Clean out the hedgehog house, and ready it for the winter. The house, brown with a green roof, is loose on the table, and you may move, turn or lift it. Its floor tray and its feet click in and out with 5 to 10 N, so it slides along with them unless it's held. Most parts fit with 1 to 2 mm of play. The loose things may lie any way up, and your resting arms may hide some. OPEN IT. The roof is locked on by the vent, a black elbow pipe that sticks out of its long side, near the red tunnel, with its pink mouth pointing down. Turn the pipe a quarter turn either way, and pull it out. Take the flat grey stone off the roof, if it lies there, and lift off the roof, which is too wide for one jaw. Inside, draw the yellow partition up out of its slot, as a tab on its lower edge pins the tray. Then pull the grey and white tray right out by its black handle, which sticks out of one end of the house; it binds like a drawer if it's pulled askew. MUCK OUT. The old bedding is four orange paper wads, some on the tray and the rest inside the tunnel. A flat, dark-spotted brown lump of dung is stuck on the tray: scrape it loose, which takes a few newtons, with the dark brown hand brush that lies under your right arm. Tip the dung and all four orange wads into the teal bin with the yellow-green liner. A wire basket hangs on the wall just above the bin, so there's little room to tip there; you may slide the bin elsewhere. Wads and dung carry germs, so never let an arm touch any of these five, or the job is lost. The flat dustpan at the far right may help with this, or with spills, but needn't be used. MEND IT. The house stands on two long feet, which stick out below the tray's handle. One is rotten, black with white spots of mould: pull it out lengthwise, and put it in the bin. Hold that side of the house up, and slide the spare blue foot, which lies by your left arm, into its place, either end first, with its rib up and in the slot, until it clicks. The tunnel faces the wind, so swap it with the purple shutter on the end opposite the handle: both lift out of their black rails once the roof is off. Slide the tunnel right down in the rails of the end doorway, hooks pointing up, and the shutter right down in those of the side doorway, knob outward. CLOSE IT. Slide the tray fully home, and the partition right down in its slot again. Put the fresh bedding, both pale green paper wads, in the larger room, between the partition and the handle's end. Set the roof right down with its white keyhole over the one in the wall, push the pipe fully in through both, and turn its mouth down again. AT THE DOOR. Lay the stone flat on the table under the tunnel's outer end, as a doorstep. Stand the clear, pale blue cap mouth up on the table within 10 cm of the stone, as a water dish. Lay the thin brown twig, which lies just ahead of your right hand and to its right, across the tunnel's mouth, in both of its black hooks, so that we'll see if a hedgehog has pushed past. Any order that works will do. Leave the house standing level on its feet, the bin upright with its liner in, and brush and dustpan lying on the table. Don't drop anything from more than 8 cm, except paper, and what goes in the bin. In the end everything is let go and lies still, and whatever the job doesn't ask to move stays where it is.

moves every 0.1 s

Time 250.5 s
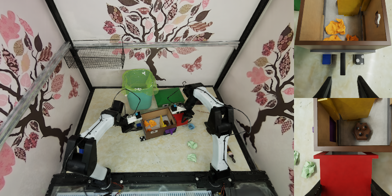C549 R555696368464589471473520594060 L479697355555582516527501404043

R499495503503501501490
R499495503
R500497502
hold
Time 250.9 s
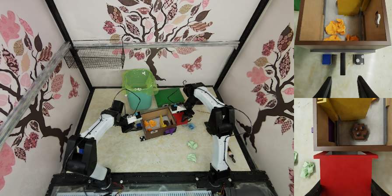C549 R555695369464589473474518595060 L479697355555582516527501404043

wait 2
R500502500
R500504501
R500507500
R500509500
R500510500
R500510501
